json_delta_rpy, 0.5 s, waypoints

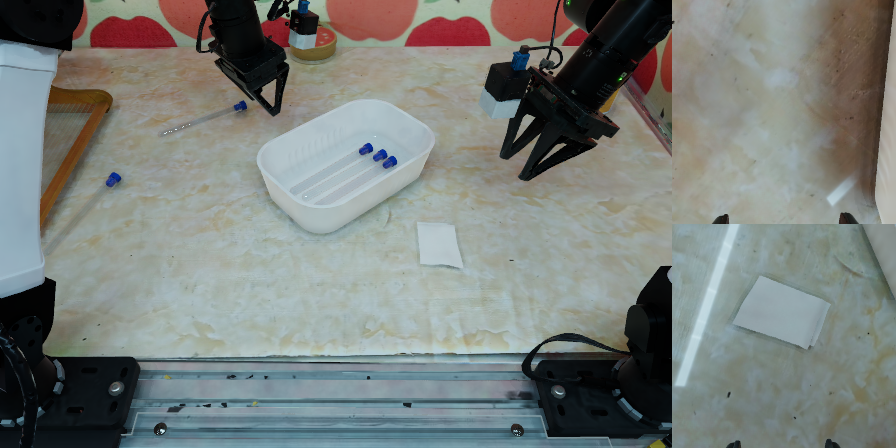R 236 -214 125, -14 44 -88, 95 30 0, 38. L 411 110 93, 12 -15 -98, -77 -63 0, 50. Camera -198 2 483, 68 0 -74, 0 -100 0

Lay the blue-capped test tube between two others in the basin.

{"right": {"position": {"x": 0.2, "y": 0.1, "z": 0.1}, "grip": 0.40}, "left": {"position": {"x": 64.1, "y": 96.6, "z": 1.1}, "rotation": {"roll": -2.4, "pitch": -1.9, "yaw": -4.2}}}
